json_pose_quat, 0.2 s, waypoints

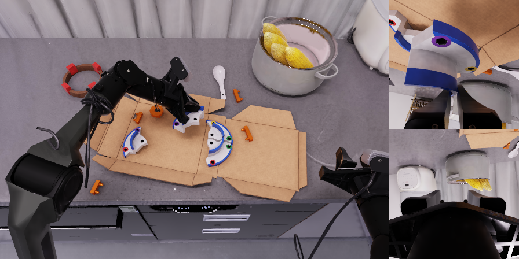R 227 -340 206, 91 -17 -38, 21 98 6, 44. L 425 -15 123, 13 -72 -68, 93 32 -16, 7. Camera -8 -2 711, 52 -2 -85, -3 -100 0
{"right": {"position": [0.227, -0.340, 0.206], "rotation": [0.554, 0.106, 0.825, -0.034], "gripper": 0.044}, "left": {"position": [0.425, -0.015, 0.123], "rotation": [0.279, 0.508, 0.763, -0.287], "gripper": 0.007}}

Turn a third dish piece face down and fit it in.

{"right": {"position": [0.230, -0.346, 0.202], "rotation": [0.545, 0.090, 0.831, -0.057], "gripper": 0.043}, "left": {"position": [0.444, -0.014, 0.137], "rotation": [0.329, 0.536, 0.740, -0.238], "gripper": 0.000}}
